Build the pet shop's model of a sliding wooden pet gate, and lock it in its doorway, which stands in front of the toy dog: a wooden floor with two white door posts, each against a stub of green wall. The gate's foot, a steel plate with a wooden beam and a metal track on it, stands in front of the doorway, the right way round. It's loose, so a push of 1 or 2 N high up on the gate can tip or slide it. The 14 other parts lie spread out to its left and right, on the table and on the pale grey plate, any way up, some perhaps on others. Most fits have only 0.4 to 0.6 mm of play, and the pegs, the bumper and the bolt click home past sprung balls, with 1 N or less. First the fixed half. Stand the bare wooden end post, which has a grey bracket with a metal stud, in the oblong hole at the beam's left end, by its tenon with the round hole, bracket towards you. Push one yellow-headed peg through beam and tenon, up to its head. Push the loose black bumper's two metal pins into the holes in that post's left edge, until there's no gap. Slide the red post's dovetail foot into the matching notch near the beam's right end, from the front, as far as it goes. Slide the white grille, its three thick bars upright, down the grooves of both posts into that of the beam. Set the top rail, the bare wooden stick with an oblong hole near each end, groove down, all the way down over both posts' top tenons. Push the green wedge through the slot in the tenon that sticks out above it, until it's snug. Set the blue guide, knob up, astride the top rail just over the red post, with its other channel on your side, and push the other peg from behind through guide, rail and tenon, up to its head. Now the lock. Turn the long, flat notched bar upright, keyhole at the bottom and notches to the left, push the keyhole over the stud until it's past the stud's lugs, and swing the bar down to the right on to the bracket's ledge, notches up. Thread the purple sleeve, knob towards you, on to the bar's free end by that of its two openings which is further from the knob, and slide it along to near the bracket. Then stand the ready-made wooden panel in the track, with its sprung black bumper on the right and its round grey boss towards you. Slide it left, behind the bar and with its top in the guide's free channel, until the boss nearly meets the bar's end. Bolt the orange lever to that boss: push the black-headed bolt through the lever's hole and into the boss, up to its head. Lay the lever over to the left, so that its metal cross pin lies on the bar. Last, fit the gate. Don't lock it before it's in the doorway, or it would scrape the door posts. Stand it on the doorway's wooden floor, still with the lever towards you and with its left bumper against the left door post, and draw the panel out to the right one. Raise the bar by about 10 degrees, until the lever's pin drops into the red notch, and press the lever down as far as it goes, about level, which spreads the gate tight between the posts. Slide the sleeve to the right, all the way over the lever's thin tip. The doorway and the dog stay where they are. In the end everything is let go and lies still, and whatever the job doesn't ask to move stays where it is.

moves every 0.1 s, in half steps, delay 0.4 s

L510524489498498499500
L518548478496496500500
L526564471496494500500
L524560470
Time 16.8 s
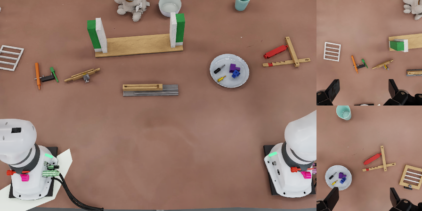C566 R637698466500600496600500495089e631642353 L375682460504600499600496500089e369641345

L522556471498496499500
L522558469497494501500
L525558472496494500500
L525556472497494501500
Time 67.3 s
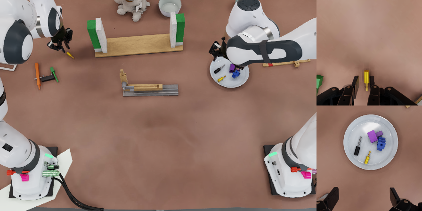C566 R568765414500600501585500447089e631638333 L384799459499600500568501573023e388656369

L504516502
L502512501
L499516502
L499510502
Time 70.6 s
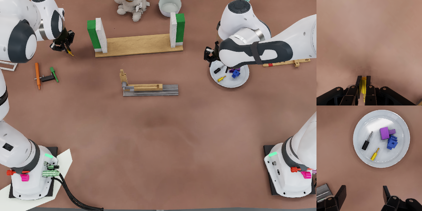C566 R560768413501600500595500468059e625639336 L386797460502600501570498572011e387656369

R478510500500486500500 L515454483501504494490
R475512501500482500500 L519464485501506494490
R466514501500472500500 L533462483504510493490
R468514502500480500500 L533460483504508493490
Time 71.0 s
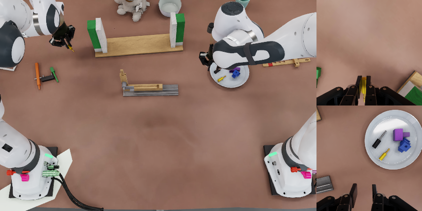C566 R554770413500600501599500483028e621639338 L392785457506600503573494568011e384650361

R467516503498478499500 L530464477503508490490
R463514502500468500500 L534472477503512490490
R449518499500464500500 L559464472507516486490
R449522499500464500500 L561466468507516486490
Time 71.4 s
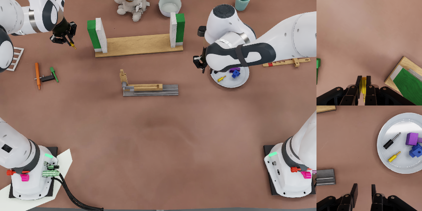C566 R548773412500600500600500498028e616640341 L398777454512599505576488564011e380645354

R454520502500464500500 L556478468507516486490
R453518501500464500500 L557482471505518485490
R451520500500464500500 L563486469506518483490
R453520501498466499500 L563492469507518481490
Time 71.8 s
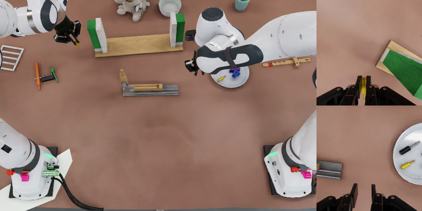C566 R540776412499600501597500523028e610643344 L407771449520598507581479555011e377643347

R452520502498466499500 L563502469509516482490
R453518501500464500500 L563506469508516484490
R451520500500464500500 L563512469507518486490
R453520499500464500500 L562514471508518484490
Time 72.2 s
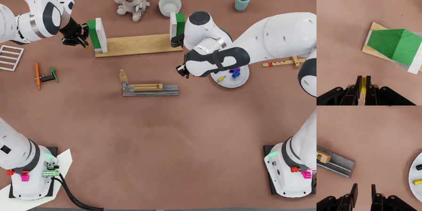C566 R530780412499600500588501548028e603646347 L420768444532594507585468542011e375641343

R453520503501464498500 L558524473508516484490
R454520502501464498500 L556530473507514486490
R454518502501464498500 L555534476506514488490
R454520502498464499500 L553536480507514486490
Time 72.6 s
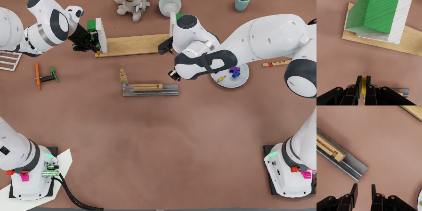C566 R521784411499600500572501570028e596650350 L433770437544590507585456529011e378641343

R454520502498464499500 L549542482506514488490
R453520501500464500500 L546548481505514487490
R453520501501464498500 L540552482504512488490
R453520501501464498500 L535556489505508491490
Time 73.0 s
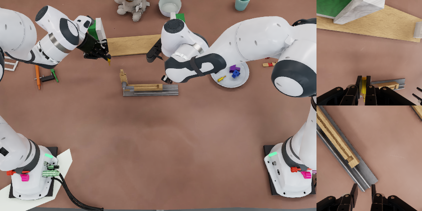C566 R511787410499600500551500586028e590654353 L444777432553585506583447518011e383643346

R458518503500468500500 L530554490504506493490
R465516503500474500500 L526544493504506493490
R472512502499478497500 L518534496503506495490
R483508503499488497500 L508516497e499510520
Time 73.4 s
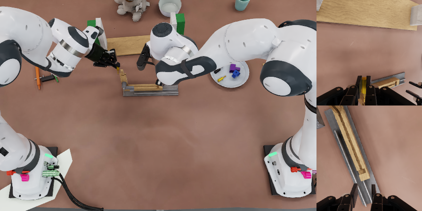C566 R501791410499600500526500597028e585659356 L452789428559580503580440509011e391648353

R486506502500490500500 L510512498499502497490e496508516
R490506502500488500500 L508514497502502496490
R487508500500488500500 L509518496
R487510503501492498500 L511516496501502498490
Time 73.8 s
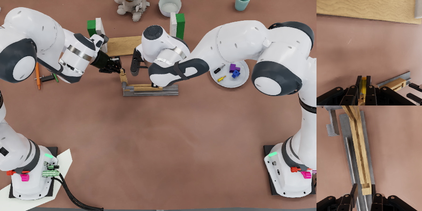C566 R495793410499600500511500599028e581664358 L457797426562578502578438505011e396652358

R489508504501492498500 L507510499
R490506502500492500500 L507510499501502498490
R488506501500492500500 L506512496
R490506502500492500500 L508512497500502496490
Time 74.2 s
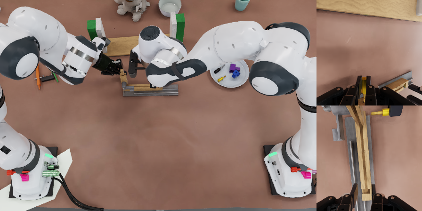C566 R493794410499600500504500600028e580665359 L458799425563577502577437504011e396653361

R493506501 L504506500
L502500501
L502496501
L503496499
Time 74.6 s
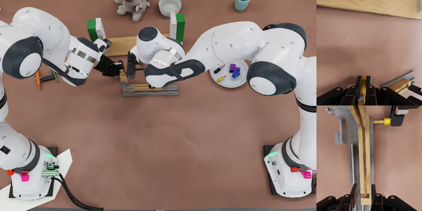C566 R491795410499600500497500600028e579667359 L459802425564577502577436503011e398655362

L501496498
hold
hold
hold
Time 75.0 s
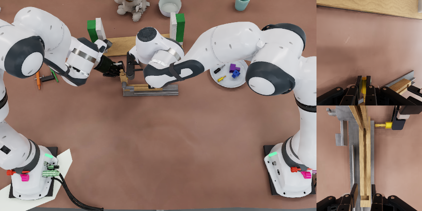C566 R491795410499600500497500600028e578667360 L459803425565576501576435503011e398656363

hold
hold
hold
hold
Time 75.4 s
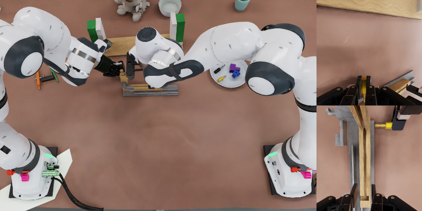C566 R491795410499600500497500600028e578668360 L459802425565576501576435503011e398656363

hold
R500514500501502498500
R500526500
R497532501499502497500
R495524502
R496512503
R500510500
R500512500
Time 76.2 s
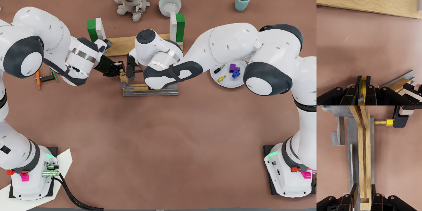C566 R491800410500600500498500600028e577669361 L459802425565576501576435503011e398655363

R500514500
R499516502
R499512502
R499506502
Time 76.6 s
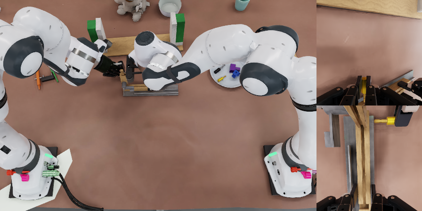C566 R491802410501600499498501600028e576671362 L459802425565576501576435503011e398655363

hold
hold
hold
R500500500500500500472
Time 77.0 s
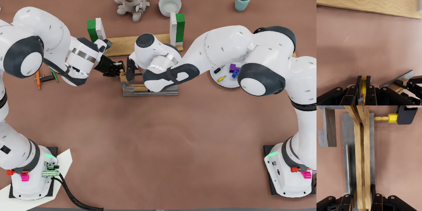C566 R491805410501600499498501600028e575673362 L459802425565576501576435503011e398655363

R500500500500500500472
R500500500500500500474
R500500500500500500477
R500500500500500500477
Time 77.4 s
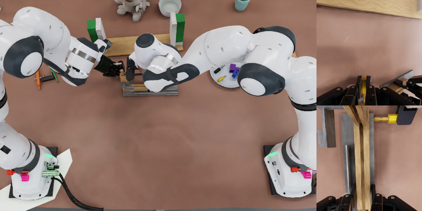C566 R490805410500600499498501600026e575673362 L459802425565576501576435503011e398655363

R500500500500500500477
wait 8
L498500495502500501490
L498498490504500502490
L498498490505498503490
L500498491
L499500493
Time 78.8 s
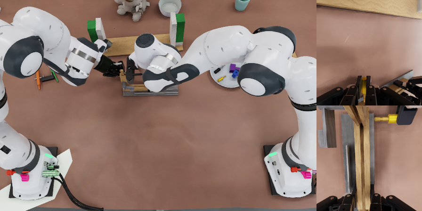C566 R490805410501600499498501600024e575673362 L459802425565576501576435502011e398655363

L499500493
L500500496
L499500493
L501500494
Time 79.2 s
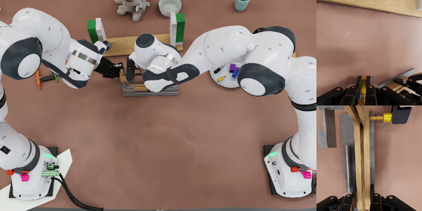C566 R490805410501600499498501600024e575673362 L459802423564577503577436502011e397654361

L500500496
hold
hold
hold
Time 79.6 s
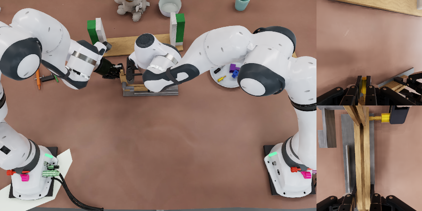C566 R490805410500600499498501600024e575673362 L459802422564577503577436502011e397654361

L500500496
L499500488
L499500484
L500500487
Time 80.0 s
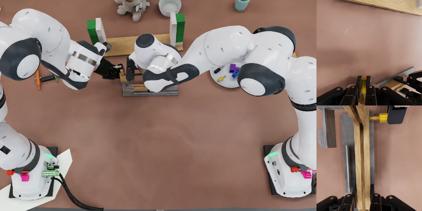C566 R490805410500600499498501600024e575673362 L459802421564577503577436502011e397654361

L499500488
L500500487
L501500485
L501500489
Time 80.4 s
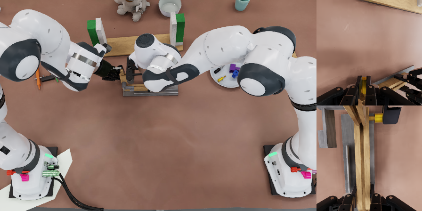C566 R490805410500600499498501600024e575673362 L459802419564577504577436502011e397653360

L499500493
L500500491
L500500491
L500500491
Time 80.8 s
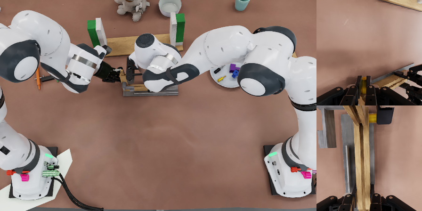C566 R490805410500600499498501600024e575673362 L459802417564577504577436502011e397653359

L501500494
L501500494
L501500494
L501500494
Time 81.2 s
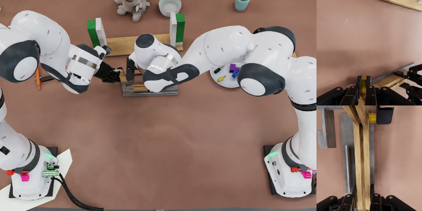C566 R490805410501600499498501600024e575673362 L459802417564577504577436502011e397653359

L501500494
L500500496
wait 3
L501500498500500500514
L501500498500500500507
L501500498500500500507
L498500508
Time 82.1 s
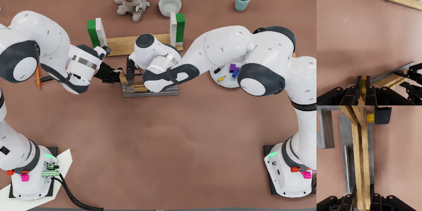C566 R490805410501600499498501600024e575673362 L459802416564577504577436502011e397652359

R496500494 L499502511
R496500494 L499504506
R496500494
R498500495
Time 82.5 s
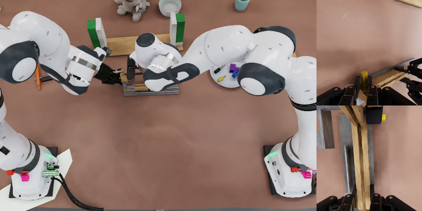C566 R491805411501600499499501600024e575673362 L459802416564577503577436501018e397652358

hold
hold
hold
hold
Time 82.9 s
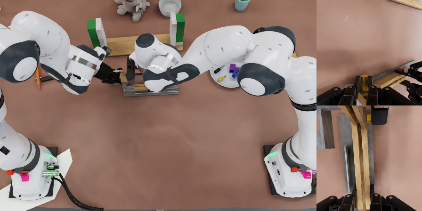C566 R491805410501600500498500600024e575673362 L459802416564577504577436502018e396652358

hold
L487484498
L476470499
L464456495
L463454493
L457460492496500503500
L449462494496498504500
L437474497494496508500
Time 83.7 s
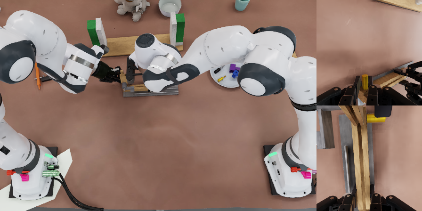C566 R491805410500600499498501600024e575673362 L455797417564577505577436501018e393650356

L432484497490494511500
L432492497489494512500
L433490500489494512500
L430488496491494513500
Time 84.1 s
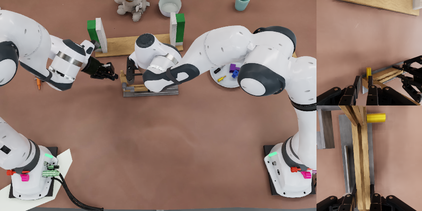C566 R491805410500600499498501600024e575673362 L445790417561579504579438504018e386645350

L430488496491494513500
L432488497489492512500
L431490499489492512500
L431490499489494512500
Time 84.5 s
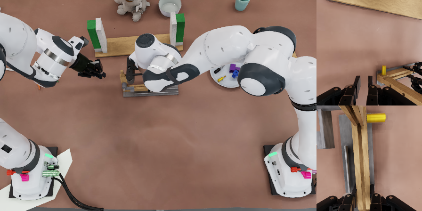C566 R491805410500600499498501600024e575673362 L431789417554584501584446513018e380642346

L434488498490494511500
L433490495489494512500
L432490497491494513500
L432490497491494513500
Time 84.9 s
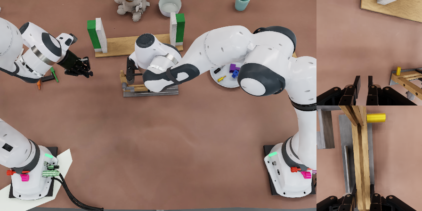C566 R491805410500600499498501600024e575673362 L417787418546589499587455521018e375641342

L432488497489492512500
L430490496489492512500
L433488500489494512500
L433488500489494512500
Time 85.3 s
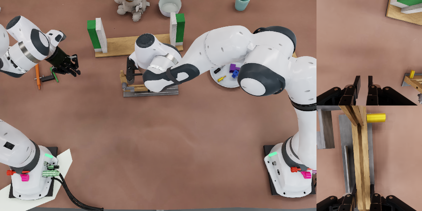C566 R491805410500600499498501600024e575673362 L403785418538592495589464528018e370640340

L433488500489494512500
L431488499491494513500
L434490498491492513500
L433488500491492513500
